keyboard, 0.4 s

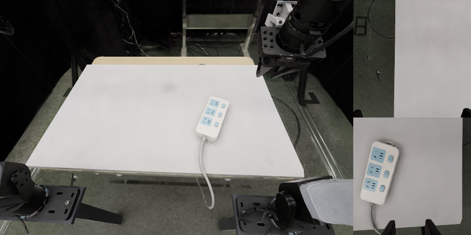R 198 239 296, 0 97 26, 99 3 -12, 30. L -393 149 336, 4 89 46, 100 -2 -5, 95. Camera 461, -2 81 59, 100 2 0

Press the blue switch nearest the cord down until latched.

R> a52 f77 s2 k9 e7 j1 x30
